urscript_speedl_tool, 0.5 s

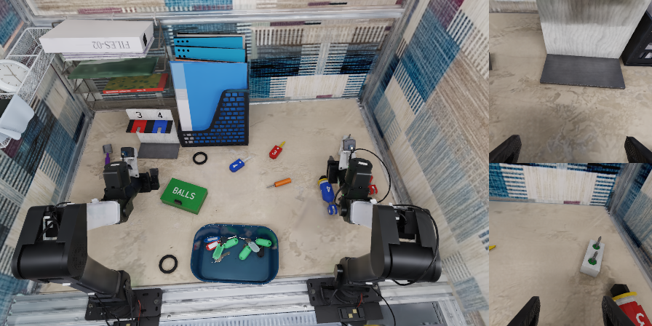R 312 779 544, 8 36 93, 99 -11 -4, 59. L -346 821 523, 0 54 84, 100 -4 3, 93. Camera 889, 0 83 56, 100 0 0

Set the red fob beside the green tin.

speedl(in_tool([-0.059, 0.138, 0.024, 0.22, -0.98, -0.11]), a=5) # right
rq_move(96) # right
speedl(in_tool([0.000, 0.000, 0.000, 0.00, 0.00, 0.00]), a=5) # left
rq_move(0) # left
